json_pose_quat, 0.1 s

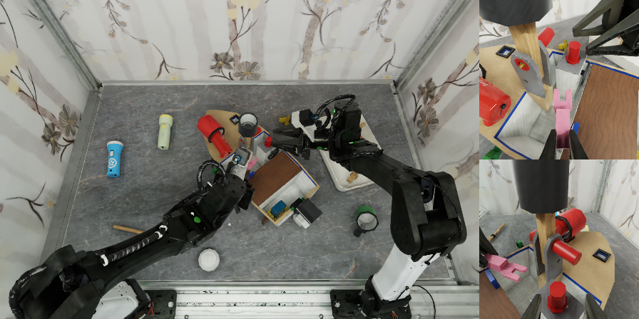R 413 -70 170, 14 97 -18, 99 -13 3, 39. L 313 24 154, 76 -41 -50, -49 -87 -1, 14. Camera 2 36 858, 45 0 -89, 0 -100 0
{"right": {"position": [0.413, -0.070, 0.170], "rotation": [0.414, -0.572, -0.511, -0.490], "gripper": 0.039}, "left": {"position": [0.313, 0.024, 0.154], "rotation": [0.119, 0.838, -0.221, 0.484], "gripper": 0.014}}

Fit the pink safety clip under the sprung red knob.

{"right": {"position": [0.410, -0.061, 0.163], "rotation": [0.432, -0.571, -0.514, -0.473], "gripper": 0.040}, "left": {"gripper": 0.000}}
